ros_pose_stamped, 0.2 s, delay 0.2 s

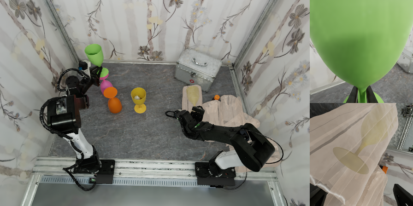R 281 -233 82, 77 -39 -50, 48 -15 86, 93. L 469 316 236, 88 -47 7, -47 -88 2, 14. Camera -190 9 951, 53 0 -85, 2 -100 1
right_pose: {position: {x: 0.2809, y: -0.2330, z: 0.0820}, orientation: {x: 0.720, y: 0.483, z: 0.244, w: 0.435}}
right_gripper: {position: 0.0934}
left_pose: {position: {x: 0.4692, y: 0.3157, z: 0.2361}, orientation: {x: 0.664, y: -0.161, z: 0.707, w: 0.184}}
left_gripper: {position: 0.0140}

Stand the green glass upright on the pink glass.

right_pose: {position: {x: 0.3057, y: -0.2401, z: 0.0692}, orientation: {x: 0.717, y: 0.484, z: 0.253, w: 0.433}}
right_gripper: {position: 0.0938}
left_pose: {position: {x: 0.4829, y: 0.3210, z: 0.2157}, orientation: {x: 0.659, y: -0.162, z: 0.711, w: 0.187}}
left_gripper: {position: 0.0000}
